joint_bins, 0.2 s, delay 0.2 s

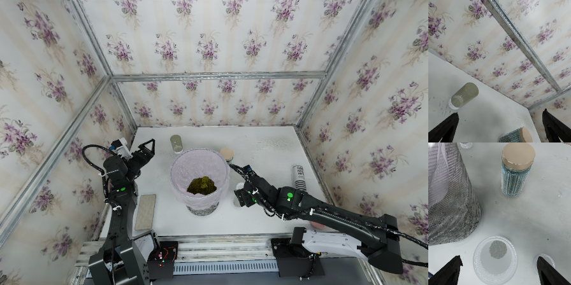R joints 60 62 51 -40 23 26, 198 -87 189, 63 30 -71, 44 -90 1, 81. L joints 21 59 36 18 37 -45, 353 330 288, 96 -27 -7, -13 -65 75, 92. Camera -127 53 878, 64 -2 -77, -2 -100 0

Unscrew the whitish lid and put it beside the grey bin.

127 131 127 131 127 127 224 128 128 128 128 128 128 254
